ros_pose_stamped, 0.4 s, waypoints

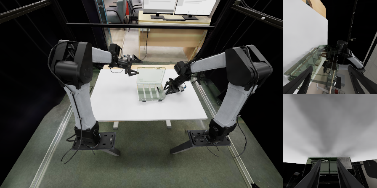R 326 -128 24, -3 54 -84, -100 -8 -2, 40. L 418 70 169, 6 -95 -30, 3 -30 95, 88. Camera -109 81 571, 60 -4 -80, -3 -100 2
right_pose: {position: {x: 0.3261, y: -0.1279, z: 0.0244}, orientation: {x: -0.707, y: 0.649, z: 0.199, w: 0.197}}
right_gripper: {position: 0.0403}
left_pose: {position: {x: 0.4185, y: 0.0696, z: 0.1691}, orientation: {x: 0.805, y: 0.030, z: 0.012, w: 0.592}}
left_gripper: {position: 0.0882}

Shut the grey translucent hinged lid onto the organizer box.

right_pose: {position: {x: 0.3257, y: -0.1261, z: 0.0283}, orientation: {x: -0.704, y: 0.650, z: 0.202, w: 0.201}}
right_gripper: {position: 0.0370}
left_pose: {position: {x: 0.3458, y: 0.0723, z: 0.1476}, orientation: {x: 0.906, y: 0.103, z: 0.089, w: 0.400}}
left_gripper: {position: 0.0607}
